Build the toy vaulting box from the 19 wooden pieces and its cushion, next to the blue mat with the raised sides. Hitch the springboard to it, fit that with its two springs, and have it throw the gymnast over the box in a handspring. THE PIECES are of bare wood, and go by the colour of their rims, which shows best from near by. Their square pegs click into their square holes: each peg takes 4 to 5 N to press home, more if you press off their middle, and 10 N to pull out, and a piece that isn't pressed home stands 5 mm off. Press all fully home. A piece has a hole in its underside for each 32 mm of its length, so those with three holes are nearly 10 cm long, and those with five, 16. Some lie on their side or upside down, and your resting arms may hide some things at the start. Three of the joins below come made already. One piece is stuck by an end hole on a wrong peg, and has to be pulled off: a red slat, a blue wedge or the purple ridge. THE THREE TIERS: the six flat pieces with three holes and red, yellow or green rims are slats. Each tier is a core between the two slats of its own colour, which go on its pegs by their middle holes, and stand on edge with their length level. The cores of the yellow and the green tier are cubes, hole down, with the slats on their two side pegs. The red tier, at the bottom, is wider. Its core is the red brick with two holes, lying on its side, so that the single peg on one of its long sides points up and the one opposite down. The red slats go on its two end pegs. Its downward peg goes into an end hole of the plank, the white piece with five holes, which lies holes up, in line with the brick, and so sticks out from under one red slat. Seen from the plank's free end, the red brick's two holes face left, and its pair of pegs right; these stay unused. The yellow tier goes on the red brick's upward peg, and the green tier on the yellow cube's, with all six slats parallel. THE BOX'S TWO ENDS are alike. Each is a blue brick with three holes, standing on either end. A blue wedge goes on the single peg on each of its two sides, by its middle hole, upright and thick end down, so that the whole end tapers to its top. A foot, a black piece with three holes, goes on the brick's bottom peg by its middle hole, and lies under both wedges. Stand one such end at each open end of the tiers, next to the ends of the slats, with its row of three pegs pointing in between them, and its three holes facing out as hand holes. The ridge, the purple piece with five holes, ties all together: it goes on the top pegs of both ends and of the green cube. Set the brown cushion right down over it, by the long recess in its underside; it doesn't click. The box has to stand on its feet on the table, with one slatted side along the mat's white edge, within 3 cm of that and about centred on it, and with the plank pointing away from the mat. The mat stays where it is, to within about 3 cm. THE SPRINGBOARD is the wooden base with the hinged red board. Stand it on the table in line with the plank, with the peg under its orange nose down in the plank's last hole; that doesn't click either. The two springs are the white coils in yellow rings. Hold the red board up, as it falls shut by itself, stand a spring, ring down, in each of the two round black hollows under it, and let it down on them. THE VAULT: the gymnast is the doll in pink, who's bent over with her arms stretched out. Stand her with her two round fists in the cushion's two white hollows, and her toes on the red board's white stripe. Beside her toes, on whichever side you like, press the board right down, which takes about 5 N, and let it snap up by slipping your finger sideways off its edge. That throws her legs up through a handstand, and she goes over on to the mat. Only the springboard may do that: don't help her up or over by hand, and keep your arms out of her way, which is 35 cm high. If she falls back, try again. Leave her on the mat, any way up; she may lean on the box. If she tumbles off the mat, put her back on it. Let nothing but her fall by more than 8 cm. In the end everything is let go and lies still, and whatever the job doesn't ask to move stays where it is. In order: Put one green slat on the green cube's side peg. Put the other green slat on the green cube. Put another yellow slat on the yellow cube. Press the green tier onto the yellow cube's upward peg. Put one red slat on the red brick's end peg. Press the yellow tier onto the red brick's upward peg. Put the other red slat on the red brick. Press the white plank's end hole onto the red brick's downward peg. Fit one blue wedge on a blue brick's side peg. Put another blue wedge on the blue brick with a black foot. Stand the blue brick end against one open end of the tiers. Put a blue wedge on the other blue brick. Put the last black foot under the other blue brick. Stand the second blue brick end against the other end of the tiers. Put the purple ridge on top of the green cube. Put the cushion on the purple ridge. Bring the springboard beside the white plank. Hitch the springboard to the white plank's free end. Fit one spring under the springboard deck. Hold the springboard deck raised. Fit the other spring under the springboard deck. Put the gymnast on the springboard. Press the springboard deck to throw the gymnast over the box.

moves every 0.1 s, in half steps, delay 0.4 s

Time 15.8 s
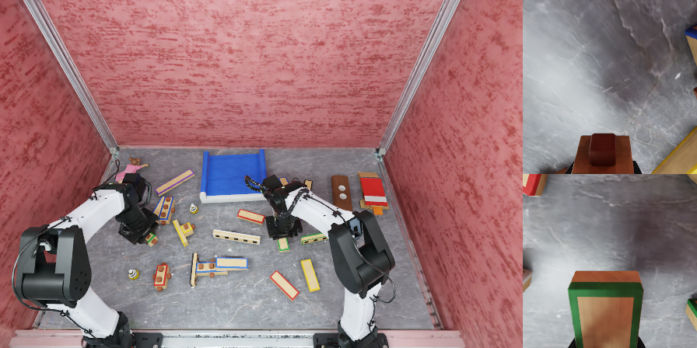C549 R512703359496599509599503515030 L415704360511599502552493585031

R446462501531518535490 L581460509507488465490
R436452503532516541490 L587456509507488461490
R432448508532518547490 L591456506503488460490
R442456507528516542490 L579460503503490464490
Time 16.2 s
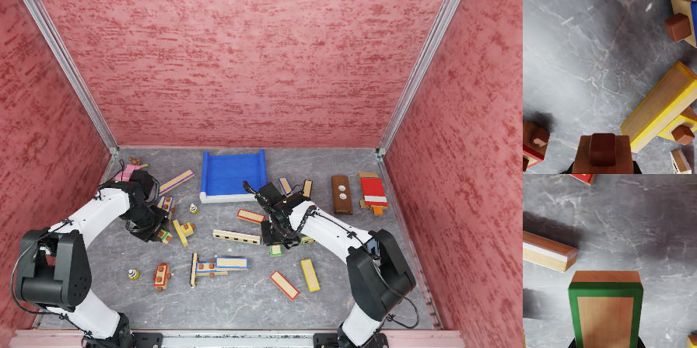C549 R507702353488597519599511508030 L426702359526596501544487589031

R436450503528516546490 L586458497499492462490
R430444506528516550490 L590454492496492458490
R438446507526514546490 L578456491497492464490
R434440506524514550490 L583452487495494460490
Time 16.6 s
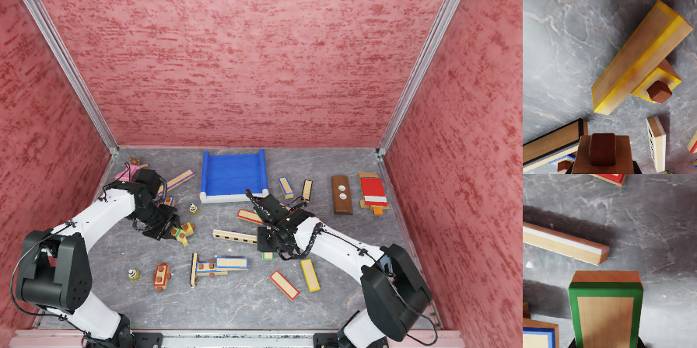C549 R501699350476593529597524505030 L438699360541591503537481591031

R430434506525514556490 L587446483492494457490
R438436505522512548490 L575450486495496462490
R434428502521510554490 L569450484493498464490
R428420500521510562490 L561448485493498466490
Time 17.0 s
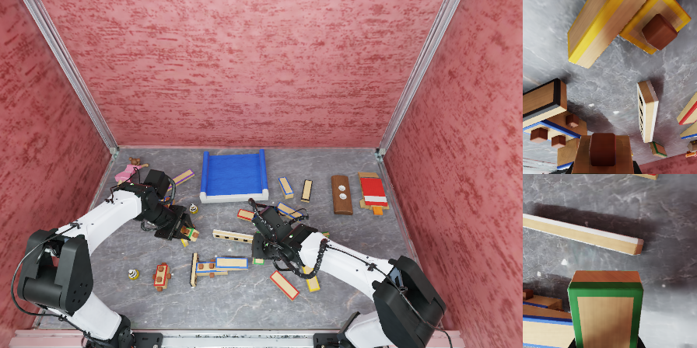C549 R495698347464586537592538502030 L448697358554584500530481594031

R423418495520510567490 L551452486496500472490
R423414495518508567490 L543458486498502476490
R428410502517506561490 L531462489500502480490
R437414509515506555490 L524466494503502484490
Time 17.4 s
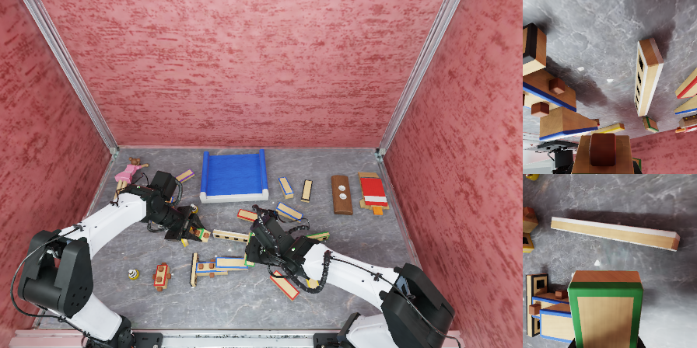C549 R489695345452577542585553500030 L457694356565576497525483595031

R443418513514504549490 L520468494503502488490
R447426515514502543490 L518468494505502490490
R453434512513502537490 L516468495505502490490
R459444510511500531490 L516470497505504490490
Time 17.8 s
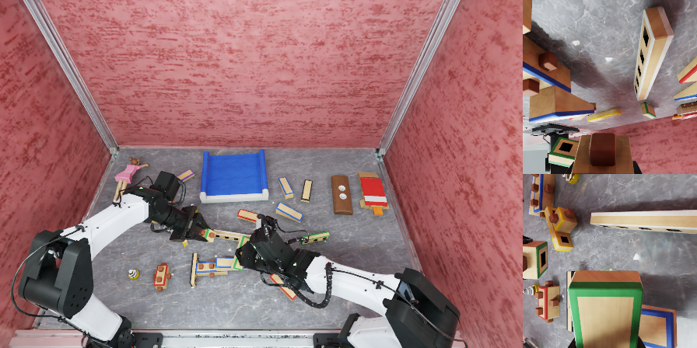C549 R482692342439565545573569499030 L460692355569572495523485596031

R463454509510500525490 L514470497507504489490
R465458513508500523490 L514470497505504490490
R463460515508500521490 L514472497507504489490
R467458513510500519490 L514472497507504489490
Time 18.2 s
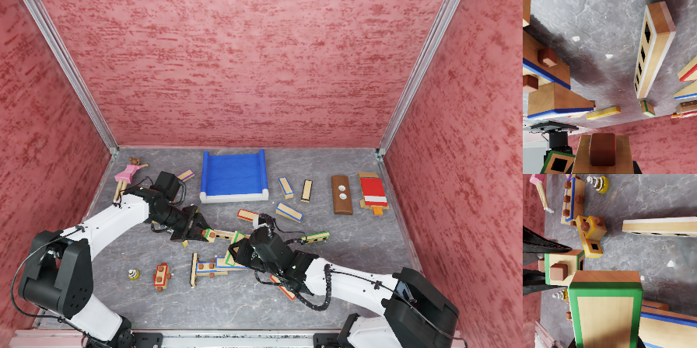C549 R478688343433557548565576500030 L461692354569572495522485596031

R471450513512500521490 L514472497507504491490
R473442510512500521490 L514472497505504492490
R473442510512500521490 L514472497505504492490
R473444510512500521490 L514472497505504492490
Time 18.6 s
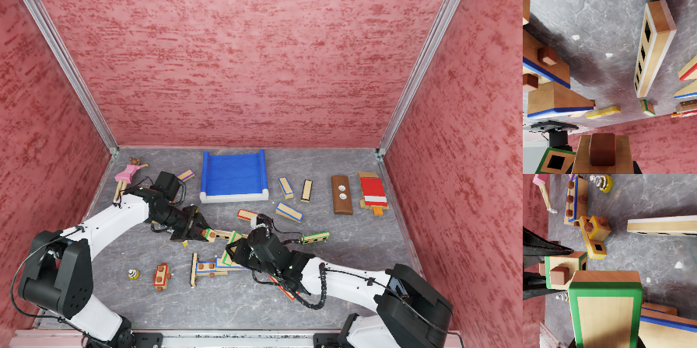C549 R477690344433557547564577498030 L461692355570572495522485596031

R473444510512500521490 L514472497505504492490
R473444508512500521490 L514472497505504492490
R475446508512500519490 L512472497505502492490
R475446508512500519490 L508476499505502494490
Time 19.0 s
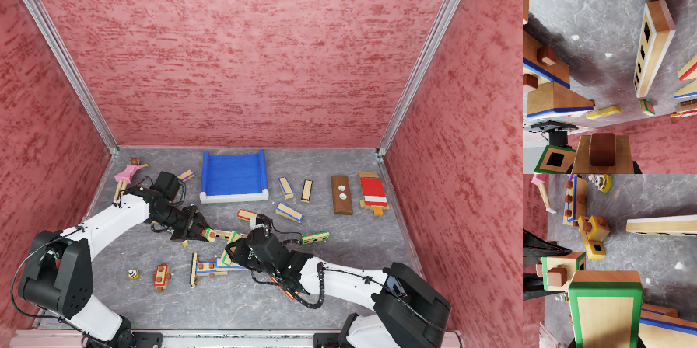C549 R477690344433557548564577499030 L461692355570572495522485596031

R475448508510498519490 L504484502504500496490
R475448510512500519490 L504490504
R475448510512500519490 L502492504
R477446510512500519490 L502492504
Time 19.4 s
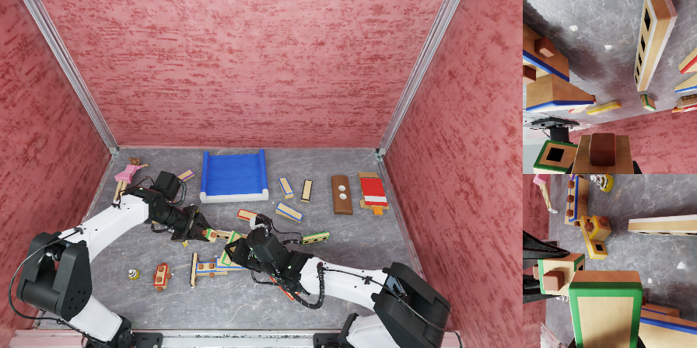C549 R476689344432556548563577499030 L462689354571570495523483596031

R475448510512500519490 L502492504
R475448508510500519490 L502494504
R475448510510500519490 L502492504
R475448510512500519490 L502494504
R475448510512498519490 L502494504
R475448510512500519490 L502494504
R475448510512500519490 L502494504
R477448510512500519490 L502494504
R475448508512498519490 L502494504
R475448508512498519490 L502494504
R477448510512500519490 L502496502
R477448510512500519490
R477448510512500519490
R477448510512500519490
R477448510512500519490
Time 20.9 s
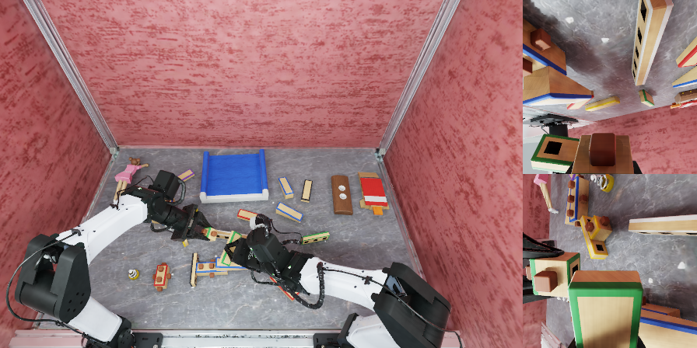C549 R476689344432556548563578499030 L462688354572569495523483596031

R477448510512500519490
R477448510512500519490
R477448508512498519490
R477452508510498517490
R481458508507500515490
R485462507507500513490
R485462507507500511490
R484464505507500511490
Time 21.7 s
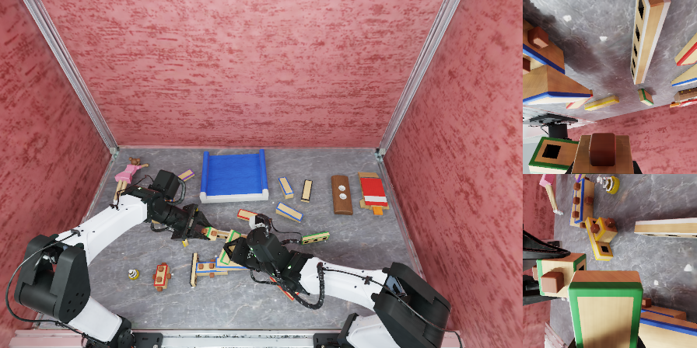C549 R475688344431553548561579500030 L463688354572569496523482596031

R486464505507500511490
R484464505507500511490
R487464507507500511490
R487464507507500511490
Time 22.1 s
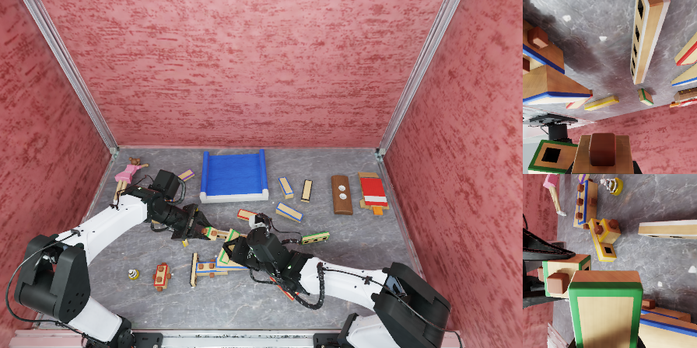C549 R475687344430553548561580500030 L463688354572569496523482596031

R487464507507500511490
R487464507507500511490
R487464507507500511490
R486466505507500509490
R488472505507500507490
R494480503504500506490
R498486502
R500490502
R500490502
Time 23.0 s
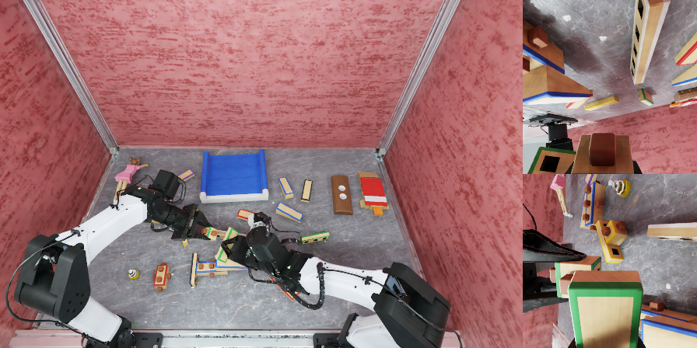C549 R474684345429550549558581502030 L463688354572569496523482596031

R498488504
R497484506
R489480513500502504490
R485480515
R485486517
R489500515
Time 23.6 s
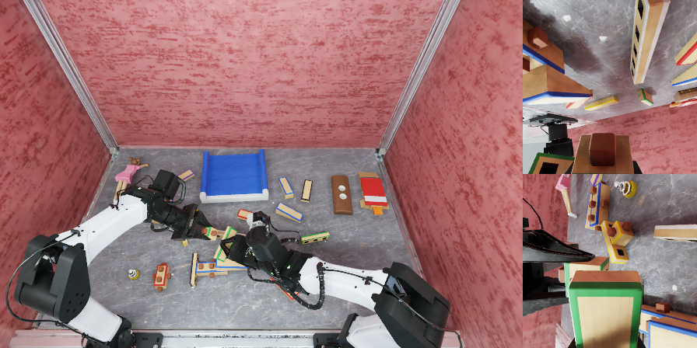C549 R473684345428549549557582502030 L463688354572569496523482596031

R491508513494502497490
R497512508494502497490
R497516508494502495490
R497520508494502495490
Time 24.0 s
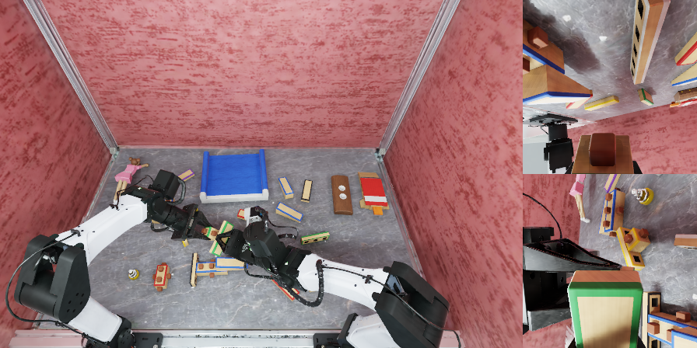C549 R470678347426545551554584504030 L463688354572569496523482596031

R497522506496502494490
R499522506496502494490
R500518504496502494490
R502514504
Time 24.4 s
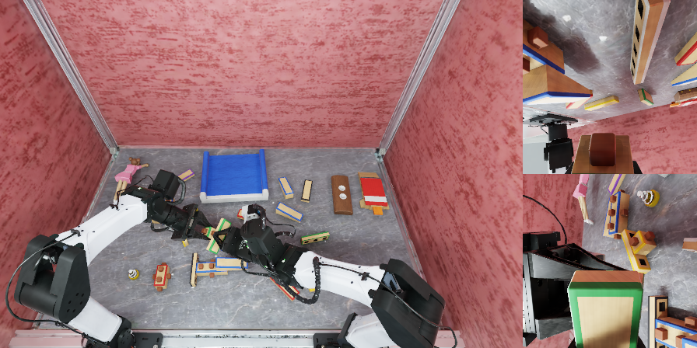C549 R469678348426545551553584503030 L463688354572569496523482596031

R502512504
R502512504
R502514504
R502514502
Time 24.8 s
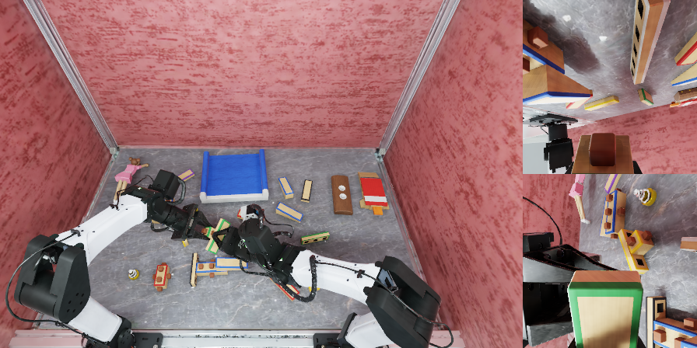C549 R468679348427546550554584502030 L463688354572569496523482596031

R502514502
R504514504
R504514504
R504514504
R502514502
R502514502
R502514502
R504514504
R504514504
R504514502
R502512500
R502512500
R504512502
R504512502
R504512502
R502512500
R502512502
R504512502
R504514502
R504514500
R504514500
R504514500
R504514500
R504514500
R504514502
R502512502
R502508504
R502506504
R502504504
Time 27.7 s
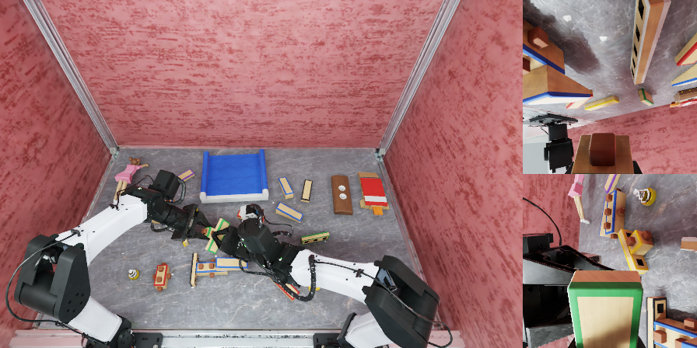C549 R468680349427547550555584501030 L463688354572569496523482596031

R502502504
R503502506
R503502506
R502500504
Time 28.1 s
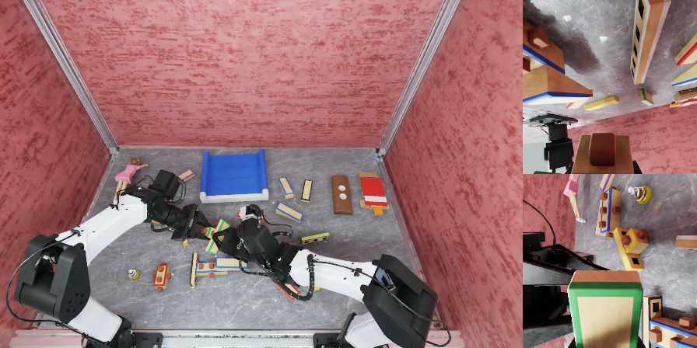C549 R468681349428548550556583500030 L463688354572569496523482596031

R502500504
R502498504
R502498504
R502498504
R502498504
R502498504
R502498504
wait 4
R496502502
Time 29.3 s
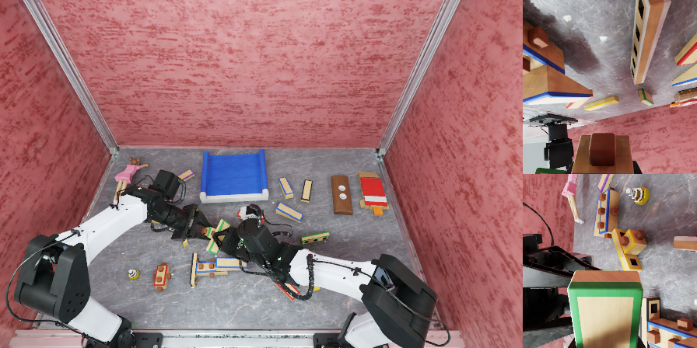C549 R468681349428548550556583500030 L463688354572569496523482596031

R494504503
R490508505 L500498500
R488510505 L502498500500502498490
R490516501500498498490 L510488495501504494490
R492518495498496498490 L517480492501506488490
R488502503502498502490 L517482489499506488490
R487490511504500504490 L517484485497506488490
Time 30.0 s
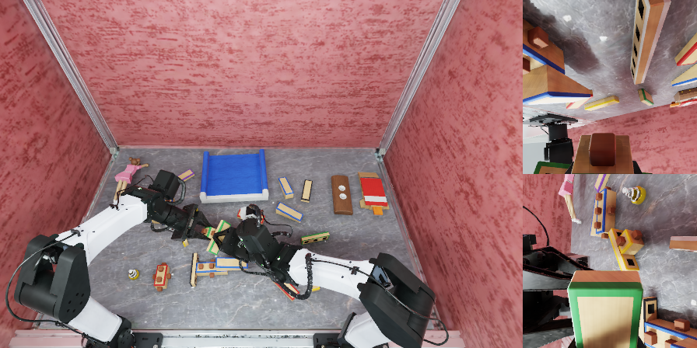C549 R468684349429550549557582499030 L463688354572569496523482596031

R486478519506500505490 L516486479493508491490
R484466525511502509490 L518486474491508491490
R482454530513502513490 L519488468489510491490
R481448532515504515490 L519490464487510491490
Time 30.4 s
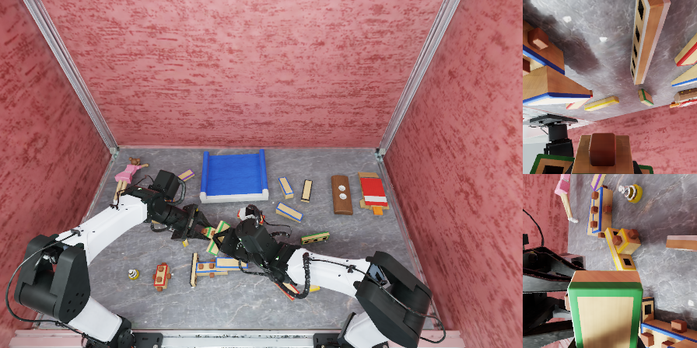C549 R468684350429550549557582499030 L462689354572569496523482596031

R491464533513508509490 L517490460485510491490
R503480536512512503490 L515492459483508493490
R503478536512512505490 L514492457483508493490
R503476536512512505490 L514492457483508493490
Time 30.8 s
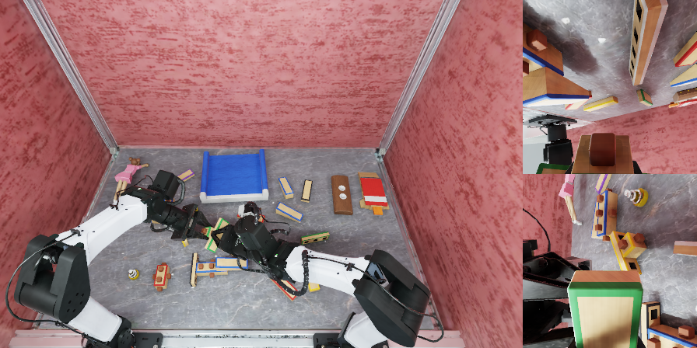C549 R466682351428548550556583500030 L463688354573568496523482596031

R486462521513504511490 L517492466487508493490
R470446507514494519490 L520490478493508491490
R470446507514494519490 L520490478493508491490
R471444509514494519490 L520492476493508491490
R478452520504496506490 L518492472491508493490
R485460531497496494490 L517492466487508493490
R484468529491492489490 L518488470489508491490
R484474521487488487490 L520486472491508491490
R485480515485488487490 L520484474493510491490
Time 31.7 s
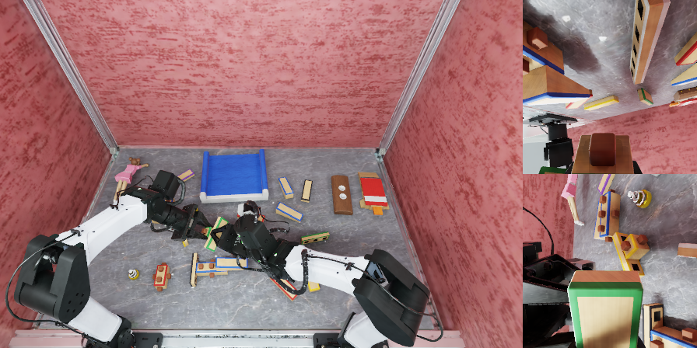C549 R466682351428550549557582500030 L463688354573569496523482596031

R487488511485488485490 L522482476493510489490
R488510499487490489490 L526472480497510484490
R491528491489492491490 L531464483500510482490
R491532489494494495490 L531462483500510482490
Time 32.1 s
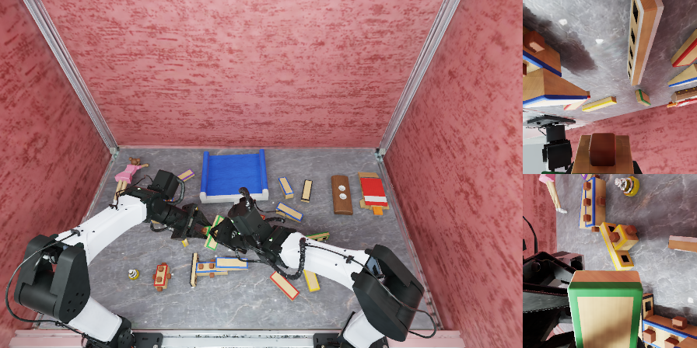C549 R466682353432563537567574494030 L462688355573569497522481596031

R493536489495496490490 L536452479500514476490
R493540489497498488490 L544442476501516470490
R495544490499498484490 L548434474501518468490
R495544490499498486490 L550432474501518466490
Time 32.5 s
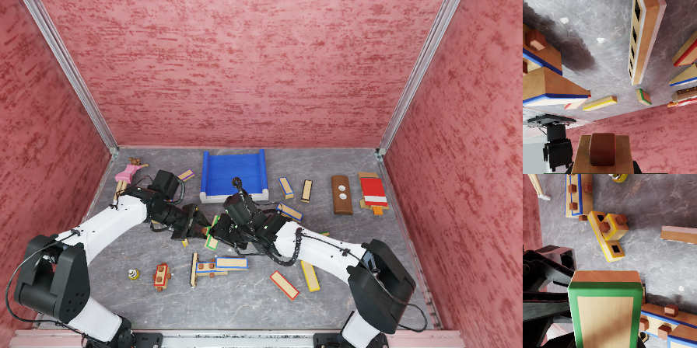C549 R465682353435569531571570493030 L462688354573569496522482596031

R499546488496502494490 L548432474501518466490
R503546490490508503490 L546434478501516466490
R501542492486504499490 L546434478501516468490
R498538496481500492490 L546434478499514466490
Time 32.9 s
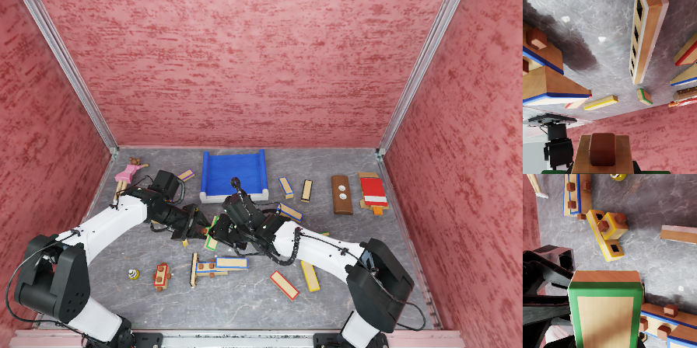C549 R465683352435570531572569493030 L463688354573568496523481595031

R498536496481500490490 L548432478501514466490
R499540494489494493490 L548432480501514466490
R503544492498490500490 L548434478503516466490
R501544490498496498490 L548434480505518465490
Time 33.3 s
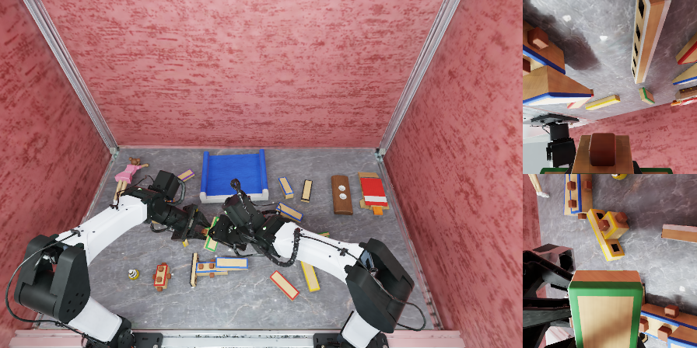C549 R464683352435569531571570493030 L463688354573569495523482595031

R501542490496504494490 L548434478505518467490
R501542488495504492490 L548434478505520465490
R503542492495504492490 L548434478505520465490
R503542492495504492490 L550434478505518465490
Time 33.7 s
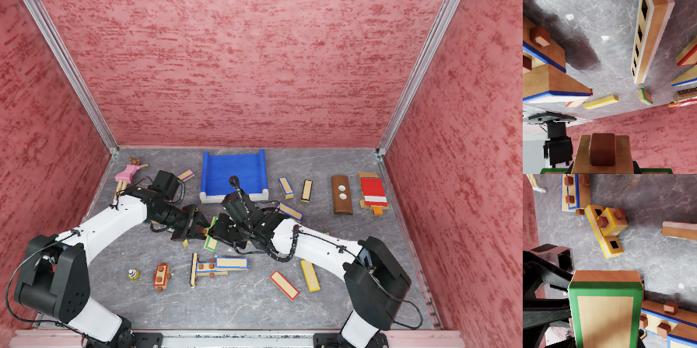C549 R464683353434569528571570494030 L462688354573568496521483596031

R503542492495504492490 L550432478505518465490
R503542492495504492490 L550432478505518465490
R503542492495504492490 L548434478505518465490
R503542492495504492490 L548434478505518465490
R503542492495504492490 L550434478505518465490
R503534492496504494490 L542444480504516472490
R503528494498504496490 L535454485504514478490
R504522496498504496490 L529464487504512482490
R502516496500504498490 L521472492503510488490
R502510498 L516480495503508492527
R502506500500506500490 L510488497504506496527
R502502500 L506494499504504498524
R502496502502506502490 L498500500502502502500
R502496502504504502490
R502498502
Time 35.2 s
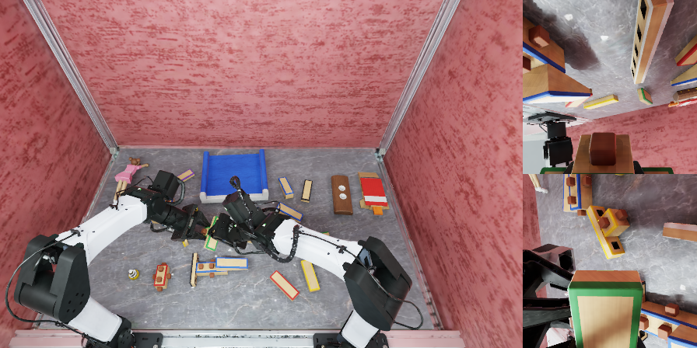C549 R464683352434570528571570493030 L463688354573568496522482596056

R514494503506504499490 L492494501
R525490506508504495490 L486486503
R549482508511502489490 L476474504
R573474508515502483490 L469462509
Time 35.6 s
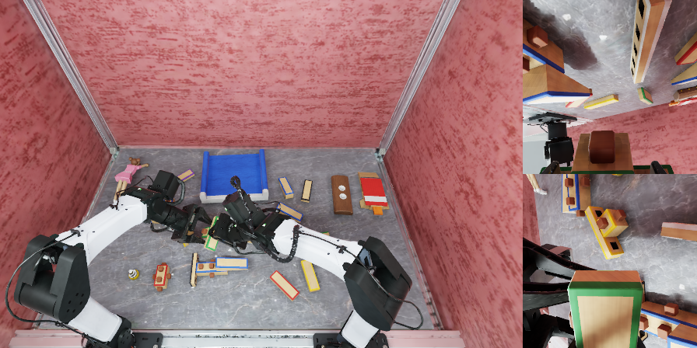C549 R465683353434570528571570492030 L463688354573568496522482596056

R595468508516502479490 L461454511
R605470505518500474490 L458452506504504502500
R602482501516498471490 L462456499504506502500
R602494495511496467490 L476464500510514501500
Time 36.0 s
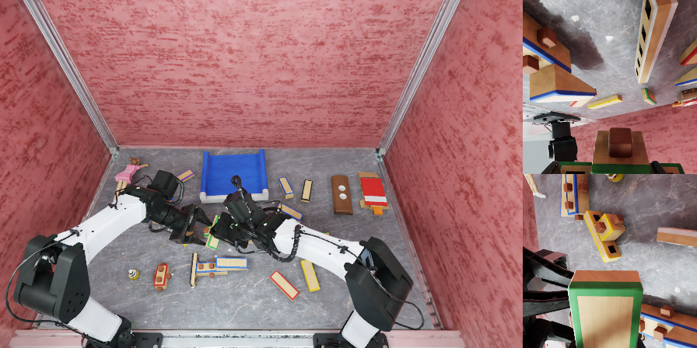C549 R468682354436570531573569493030 L460687354572569495523482596056

R604500491509496465490 L488474501516522503500
R601498489507496467490 L494480504520526504500
R603492489509496467490 L505492508523526506500
R603490487509494467490 L511506511525528506500
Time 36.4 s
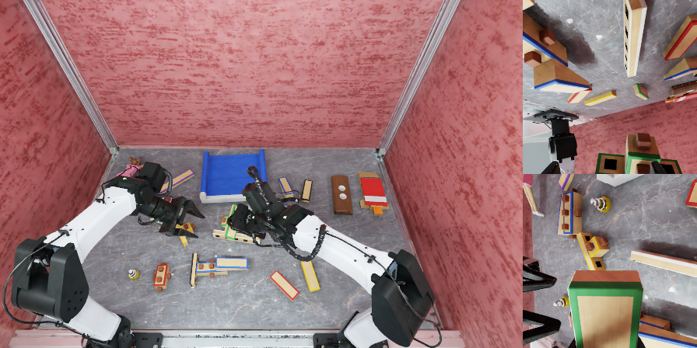C549 R482675358443572539578562498030 L455680356572569497525479595056

R599490487507494467490 L515518513523526508500
R599488485505492467490 L519522516525528510500
R599484483503492468490 L522524522527528512500
R595482482503492470490 L524524526529526510500
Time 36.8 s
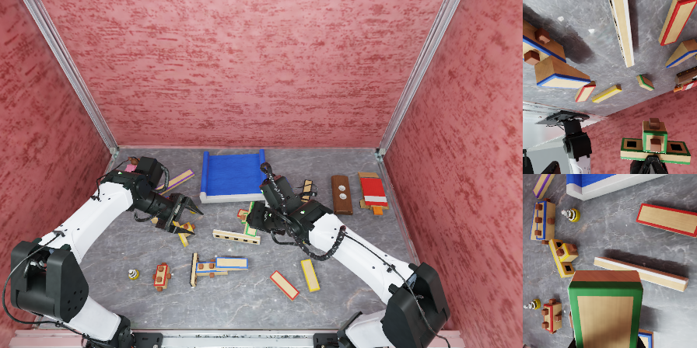C549 R496673359453578542586551501030 L455677356572570496536469588056

R594482478503490470490 L526522528531526509500
R596484474501490470490 L526522528533526509500
R594486472499490470490 L526524528533526509500
R594484468497488470490 L527524530533526509500
